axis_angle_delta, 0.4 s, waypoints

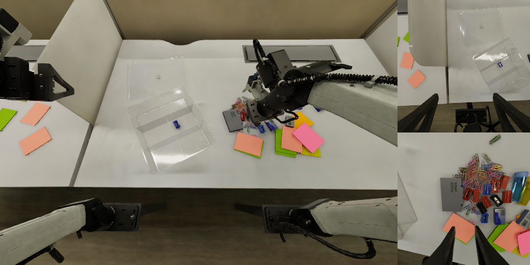R 327 -183 98, 23 9 -97, 28 -96 -2, 34. L 275 348 296, 46 -2 -89, -3 -100 1, 94. Camera 57 5 554, 41 1 -91, 1 -100 -1

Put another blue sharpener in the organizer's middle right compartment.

right position: -1.1 -5.3 -2.0; rotation: -0.58 0.81 -0.04 4.6; gripper: 3.4
left position: 0.0 0.0 0.0
